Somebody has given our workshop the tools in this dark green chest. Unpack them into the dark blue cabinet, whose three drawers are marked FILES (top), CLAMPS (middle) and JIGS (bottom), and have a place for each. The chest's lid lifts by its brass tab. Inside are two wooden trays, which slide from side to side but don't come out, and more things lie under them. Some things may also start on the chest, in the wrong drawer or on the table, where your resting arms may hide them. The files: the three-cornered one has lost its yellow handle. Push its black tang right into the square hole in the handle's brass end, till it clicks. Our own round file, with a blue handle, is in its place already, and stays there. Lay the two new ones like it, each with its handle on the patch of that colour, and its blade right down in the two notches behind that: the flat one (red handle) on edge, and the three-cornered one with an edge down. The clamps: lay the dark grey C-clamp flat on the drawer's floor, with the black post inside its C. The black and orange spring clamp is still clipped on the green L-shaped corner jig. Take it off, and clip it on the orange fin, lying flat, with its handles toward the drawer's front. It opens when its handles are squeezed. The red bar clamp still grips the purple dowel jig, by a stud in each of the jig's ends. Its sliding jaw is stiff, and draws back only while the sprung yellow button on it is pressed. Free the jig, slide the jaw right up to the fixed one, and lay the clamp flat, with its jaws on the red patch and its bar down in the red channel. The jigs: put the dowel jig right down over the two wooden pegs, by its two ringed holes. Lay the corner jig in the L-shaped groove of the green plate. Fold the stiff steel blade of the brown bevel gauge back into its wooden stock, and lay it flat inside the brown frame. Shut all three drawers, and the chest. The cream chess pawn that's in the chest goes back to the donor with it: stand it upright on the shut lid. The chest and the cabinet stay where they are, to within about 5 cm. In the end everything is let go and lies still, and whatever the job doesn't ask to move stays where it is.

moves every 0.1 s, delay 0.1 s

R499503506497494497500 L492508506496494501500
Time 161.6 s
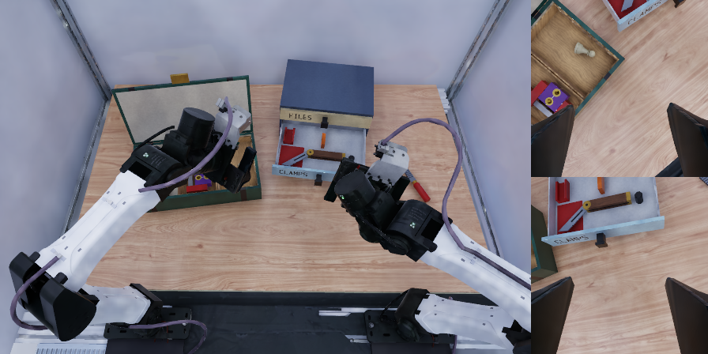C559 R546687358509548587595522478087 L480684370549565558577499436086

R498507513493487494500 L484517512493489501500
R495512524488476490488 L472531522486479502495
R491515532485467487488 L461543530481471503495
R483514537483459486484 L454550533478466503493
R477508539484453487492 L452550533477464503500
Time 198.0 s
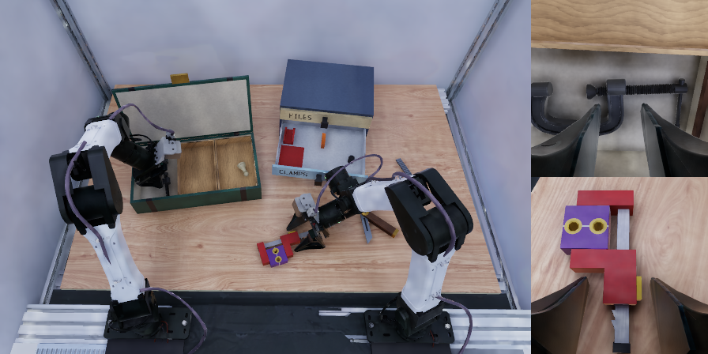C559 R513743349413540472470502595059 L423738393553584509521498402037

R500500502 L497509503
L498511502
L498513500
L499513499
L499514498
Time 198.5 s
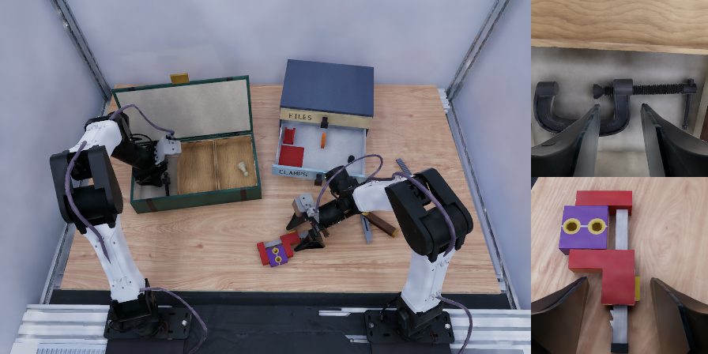C559 R513742349413540472470501595059 L423739395552585511521500402037

L499513497
L500512495
L500512495
L500511495
L500510494
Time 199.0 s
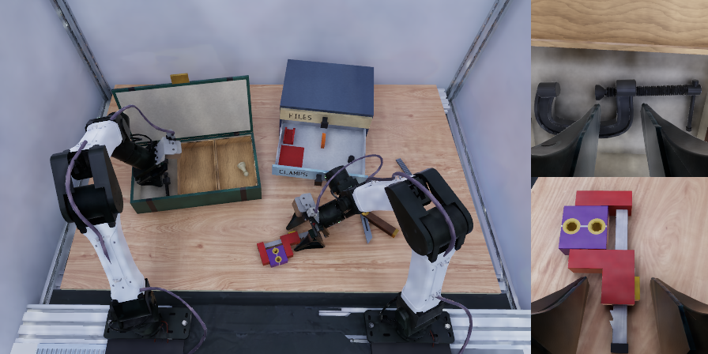C559 R513742349412540472470501595059 L423740395552585511521500402037

L500509495
L500505497
L499502499
hold
hold
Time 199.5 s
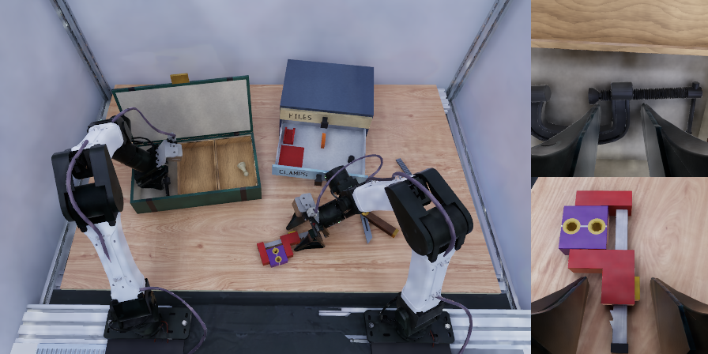C559 R513742349412540472470501595059 L422742394552585510521498402037

hold
L500499500500500500462
L500499500500500500462
L500499500501500500476
L500499500500500500485
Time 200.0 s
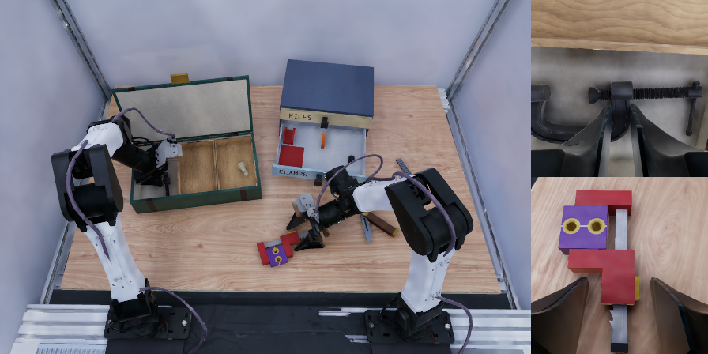C559 R513742349412540472470501595059 L422742394552585510521498402016

L500499500500500500484
L500499500500500500484
L500496500501500500490
L500492500502500500490
L500486500504500501490
L500480500505500501490
L500473500507500502490
L500466502509500502490
L500459504510500502490
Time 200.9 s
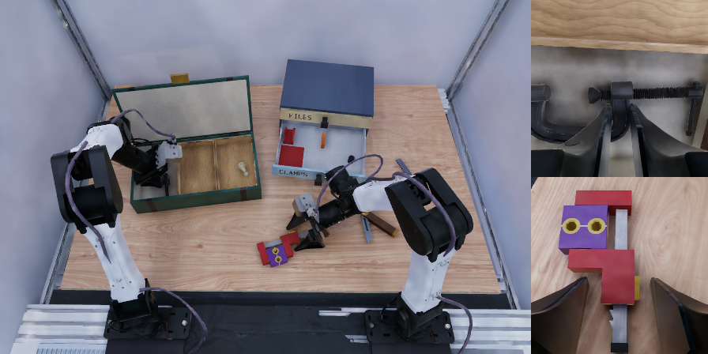C559 R513743349412540472470501595059 L422741393551585510521499402016

L500456506510500501490
L501455505508500500490
L501455504506500500490
L501451506506500500490
L500447509507500500490
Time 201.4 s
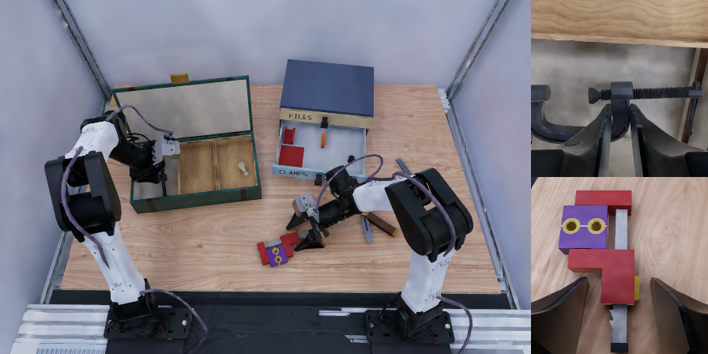C559 R513743349412540472470501595059 L422733392550586513521503402016

L500447508507500500490
L501450506506500500490
L502456503505500500490
L502460502505500500490
L502464502505500500490
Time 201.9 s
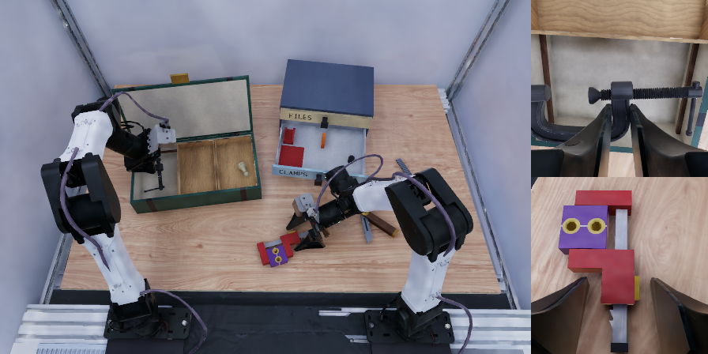C559 R513743349412540472470501595059 L422723394550585514521504402016

L502466504506500500490
L501469505507500500490
L501472505507500500490
L509475498503494502490
L516476491500489505490
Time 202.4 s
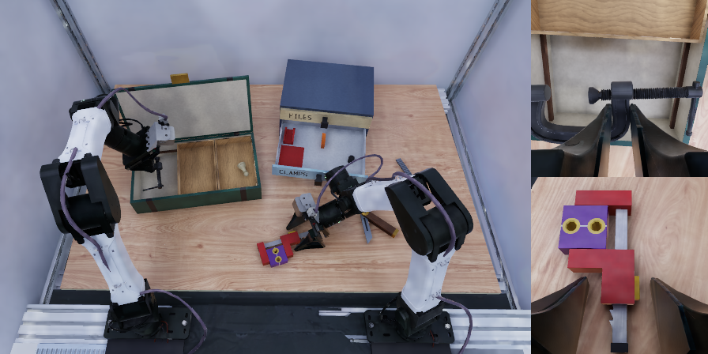C559 R513743349412540472470501595059 L422721393550586513522502402016

L525477483499477506490
L533479477498467505490
L533481478501459504490
L529481484504454504490
L525483490506450504490
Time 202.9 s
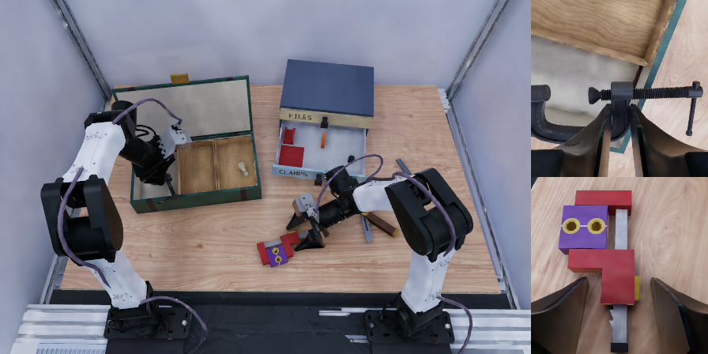C559 R513743349412540472470501595059 L431719380539590517548496412016

L524485493507449503490
L523486494508448502490
L523486493509448502490
L523487493510447502490
L523488492511447502490
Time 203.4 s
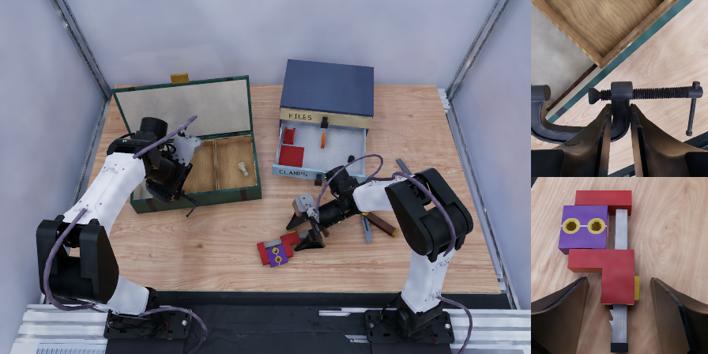C559 R513743349412540472470501595059 L441718369518593531586500449016

L523494490512446500490
L523500488513445500490
L522517488516449497490
L522531489519454495490
L515535497519464495490
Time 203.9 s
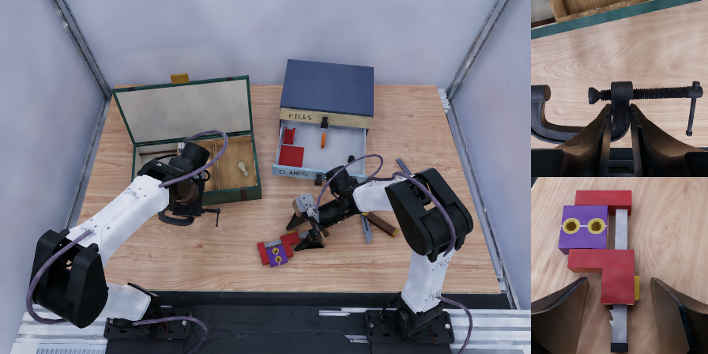C559 R513743349412540472470501595059 L451724358495593537600506499016

L512528509519474495490
L510513524519482495490
L510508528518489496490
L509504524514493497490
L508501520512496498490
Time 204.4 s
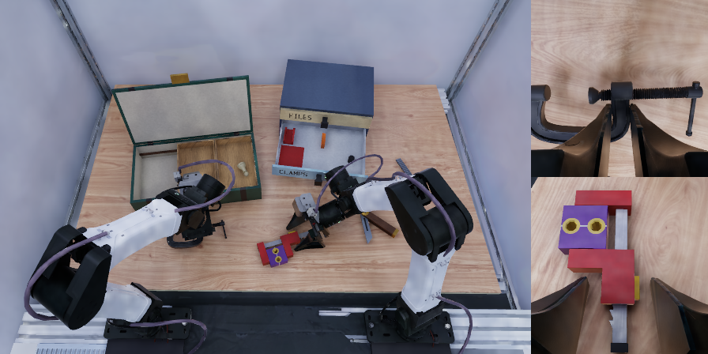C559 R513743349412540472470501595059 L453738353487590541597503524016

L506496518511497499490
L506493517510498499490
L505492516509498500490
L505492514508499500490
L504492514508499500490
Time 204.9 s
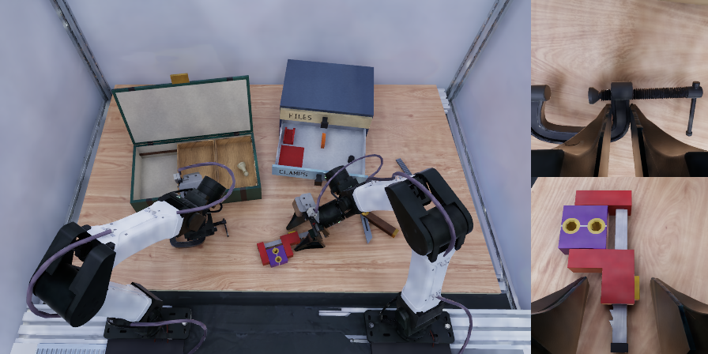C559 R513743349412540472470501595059 L453740355488589544597501526016

L504492514508499501490
L503493512507499501490
L503494509505499500490
L502495507503499500490
L501496505
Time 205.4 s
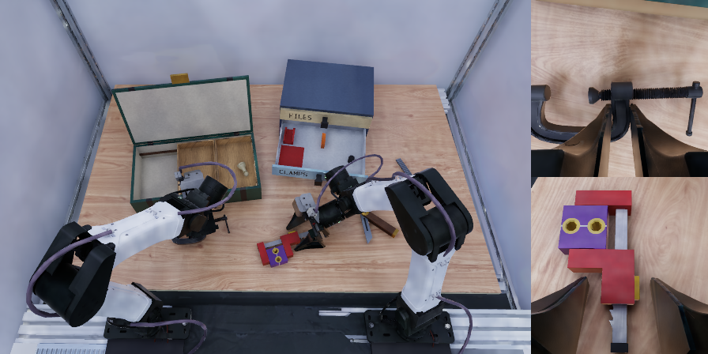C559 R513743349412540472470501595059 L454739357486586548596500527016

L502497503
L502497503
L502497502
L502497502
L501498501
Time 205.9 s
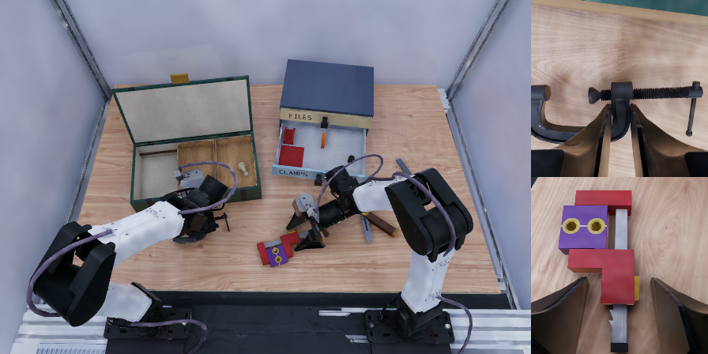C559 R513743349412540472470501595059 L454738358486586549596500527016

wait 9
L500504499
L500508499
L500508499
L500510499
L500511499
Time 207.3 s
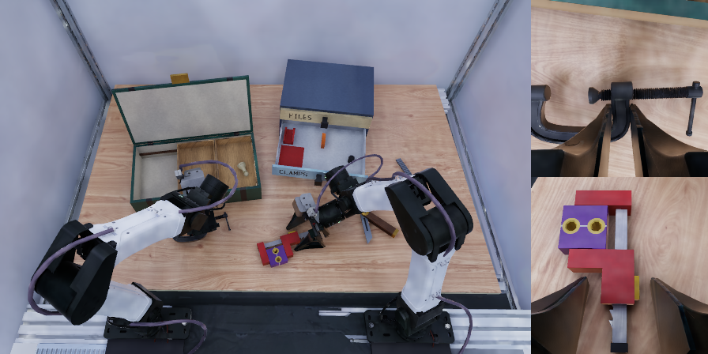C559 R513742349412540472470501595059 L454738358486586549596500527016

L500514499
L499514498
L498515496
L498514496
L498512496
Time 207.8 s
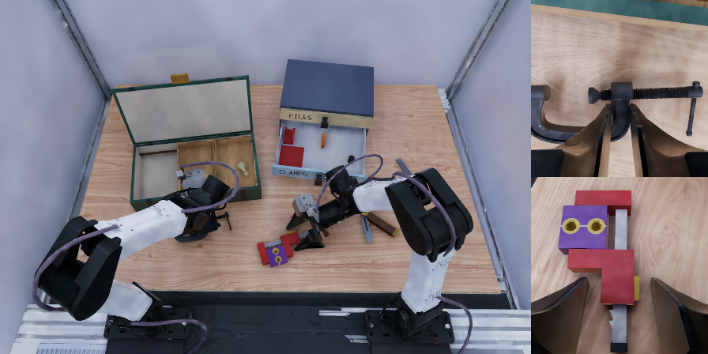C559 R513742349412540472470501595059 L455740359486586550596499527016

L497510495
L497509495
L497509495
L498507495
L500504498
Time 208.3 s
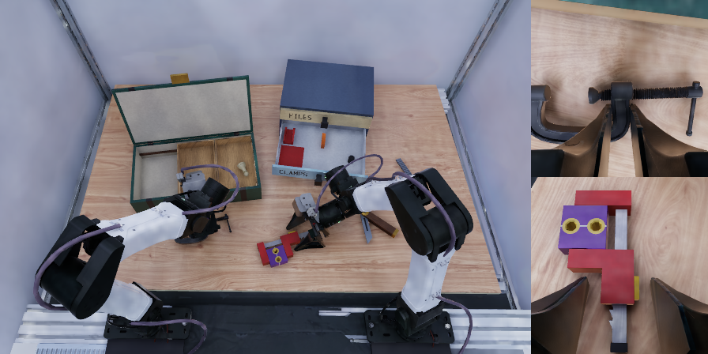C559 R513742349412540472470501595059 L455742358486586550596500527016

hold
hold
hold
hold
L499501498
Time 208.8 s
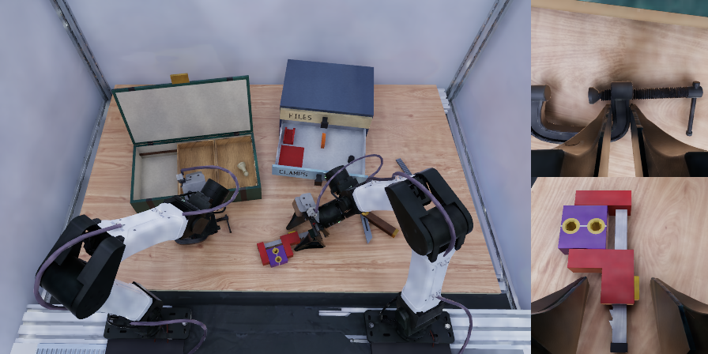C559 R513742349412540472470501595059 L455743358486586550596499527016

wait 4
R500500500500501500460 L500499500500500500530
R500500500500501500460 L500499500500500500530
R500500500500501500460 L500499500500500500527
R500500499500500500473
R500500499500500500474
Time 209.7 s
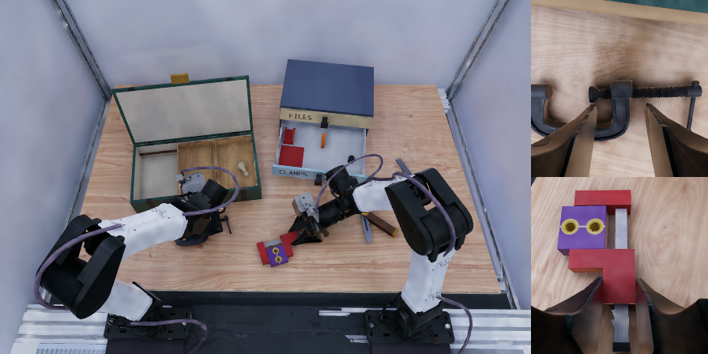C559 R513743350412540473471501596028 L455743358487586549596499527045

R500500499500500500474
hold
R501496499 L500492500
R501493498 L500485500
R501492492500507500490 L502472495506504495500
R502491485500513500490 L505461491512508491500
R503491480501519500490 L510460485518517486505
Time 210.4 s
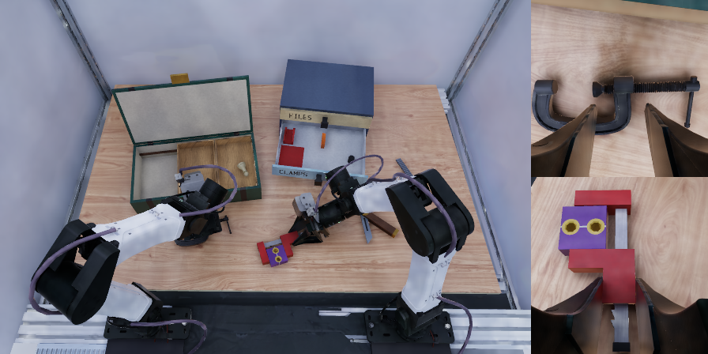C559 R514742348412540475474502596028 L455739358489585552596497526045

R500490483501522500490 L513470477520524486505
R495493491502520501490 L517486475518532489507
R494495497502518502490 L524492481519537491500
R494498504502512503490 L529494487519540492506
R495500507502508502490 L533492490521543493500
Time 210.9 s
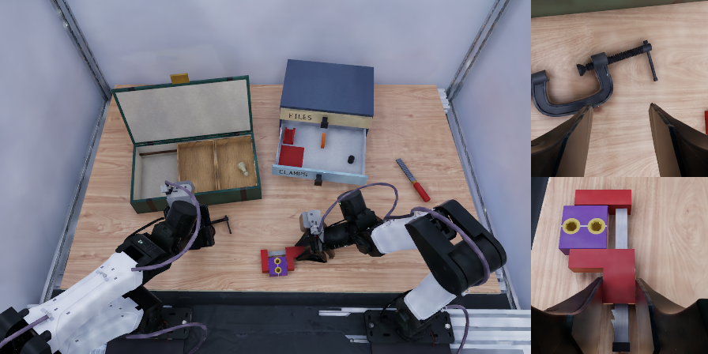C559 R516742340409541494495503600028 L458728350521567571597476494053

R496500508503505501490 L534492491521544493506
R496501505502503501490 L533490491522545493500
R497501502 L534489490523546493507
R497501500 L536488488524548493500
R497500500 L538487486525550493506
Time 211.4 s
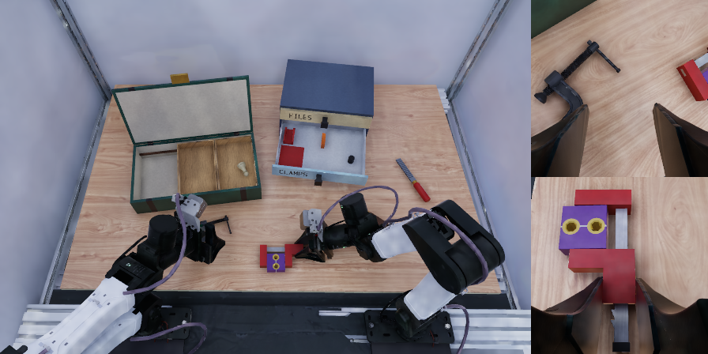C559 R516742342409541500501502600028 L465729346557550565581477446061

R497500499 L538487484525551492500
R498500499 L539490483524551493506
R498500499 L539491482525551492505
L539495483523549493505
L538497486521546494500
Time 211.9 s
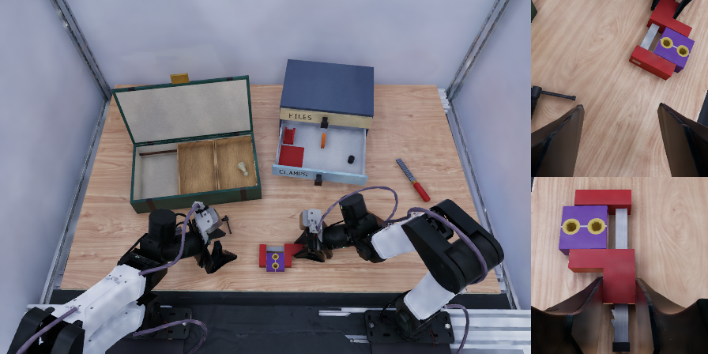C559 R515742342408540501501501600028 L476732341586539533541487410069

L536499492517537497500
L536499499514530499500
L530499501511522499500
L522501501507515499500
L514499500504510498500
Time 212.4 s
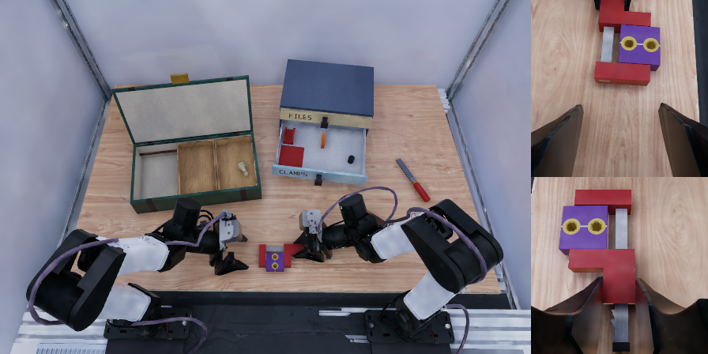C559 R515742342408540501501501600028 L486738338591542504506495400070

L510495499503507497500
L508492501503505496500
L508492500502505496500
L507492499502505496500
L507492499501504496500
